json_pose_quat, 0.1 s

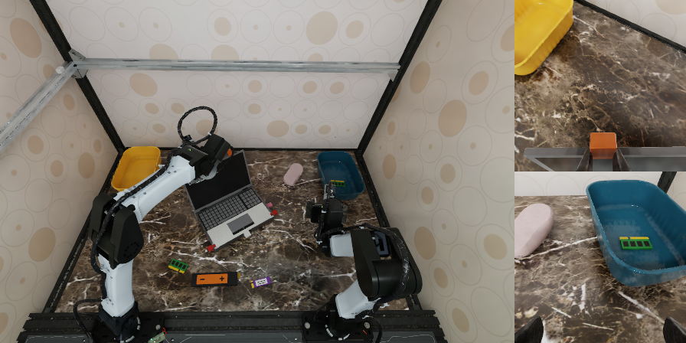R 385 -328 83, 87 -20 -44, -18 -98 9, 93. L 450 144 201, 61 37 -71, 52 -86 0, 16. Camera -129 -50 875, 65 -2 -76, -1 -100 2
{"right": {"position": [0.385, -0.328, 0.083], "rotation": [0.087, 0.846, -0.054, 0.522], "gripper": 0.093}, "left": {"position": [0.450, 0.144, 0.201], "rotation": [0.102, -0.890, -0.248, -0.369], "gripper": 0.016}}

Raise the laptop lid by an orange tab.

{"left": {"position": [0.505, 0.178, 0.176], "rotation": [0.115, -0.872, -0.246, -0.408], "gripper": 0.013}}
